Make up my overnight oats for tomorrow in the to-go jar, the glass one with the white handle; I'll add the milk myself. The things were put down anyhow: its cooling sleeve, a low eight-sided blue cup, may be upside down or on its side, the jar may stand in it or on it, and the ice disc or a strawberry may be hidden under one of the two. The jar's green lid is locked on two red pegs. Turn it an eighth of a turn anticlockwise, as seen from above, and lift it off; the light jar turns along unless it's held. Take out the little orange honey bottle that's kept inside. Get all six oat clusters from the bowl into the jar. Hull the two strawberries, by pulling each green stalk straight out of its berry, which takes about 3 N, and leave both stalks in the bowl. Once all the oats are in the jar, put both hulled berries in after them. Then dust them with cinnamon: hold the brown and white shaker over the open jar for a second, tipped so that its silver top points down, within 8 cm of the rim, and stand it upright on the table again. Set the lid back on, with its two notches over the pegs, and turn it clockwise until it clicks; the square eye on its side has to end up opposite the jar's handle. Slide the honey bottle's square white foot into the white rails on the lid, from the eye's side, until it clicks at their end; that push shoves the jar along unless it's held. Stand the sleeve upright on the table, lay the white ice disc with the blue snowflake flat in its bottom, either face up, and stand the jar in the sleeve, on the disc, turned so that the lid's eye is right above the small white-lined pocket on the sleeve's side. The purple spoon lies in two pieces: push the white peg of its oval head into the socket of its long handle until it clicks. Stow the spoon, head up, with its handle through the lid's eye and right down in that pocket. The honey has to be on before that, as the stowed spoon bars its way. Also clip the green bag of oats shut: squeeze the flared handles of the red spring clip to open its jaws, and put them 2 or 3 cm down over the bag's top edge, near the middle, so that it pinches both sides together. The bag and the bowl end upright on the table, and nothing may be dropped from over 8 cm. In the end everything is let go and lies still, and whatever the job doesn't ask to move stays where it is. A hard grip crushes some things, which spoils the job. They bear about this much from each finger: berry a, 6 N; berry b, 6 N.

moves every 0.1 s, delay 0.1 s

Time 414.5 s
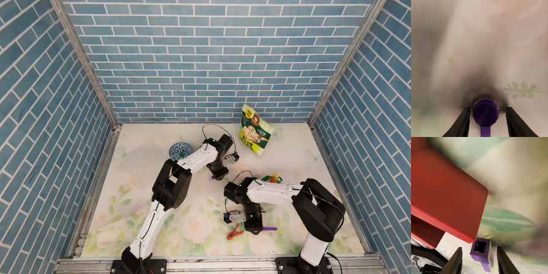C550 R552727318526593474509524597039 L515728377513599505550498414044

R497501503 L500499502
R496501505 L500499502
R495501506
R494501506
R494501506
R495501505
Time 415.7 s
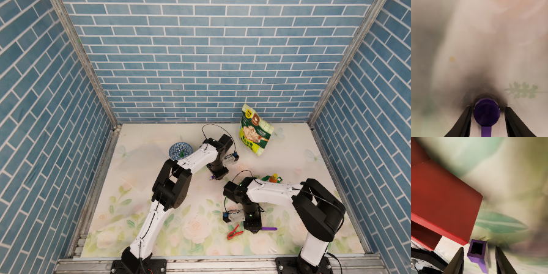C550 R550728319524594476508523597033 L515728377512599505551498414039

R502499499499500499482 L500499501500500500482
R503499498499500499484 L500499500500500500482
R503499498499500499487 L500499500500500500482
R503499498499500499487 L500499499500500500491
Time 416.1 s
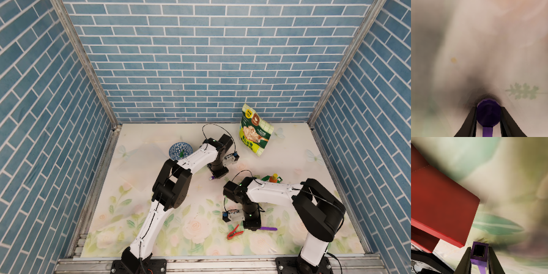C550 R550728320524594476508522597019 L515728378512599506551499414028

R503499498499500499492 L500499500500500500491
R503499498499500499492 L500499500500500500491
R504471496498500498492
R505443494497500498490
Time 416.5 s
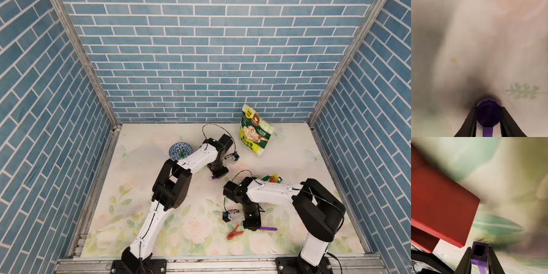C550 R550728320524594476508523597019 L515728378512599506551499414028

R497433499501506506490
R492435502504512515490
R491451502504519522490 L498464497499500501490
R488463506504523526490 L496429494497500501490
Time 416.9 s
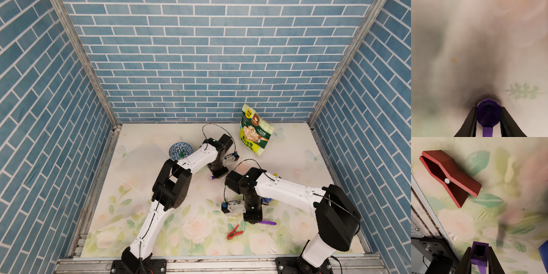C550 R546711322511597480511519598019 L515728378512599506551499414028

R482469510504524531490 L505406495500499493490
R477471513506524535490 L511404491502498486490
R474470515507523538490 L518420477500498475490
R472467519508521541490 L527421471500498464490
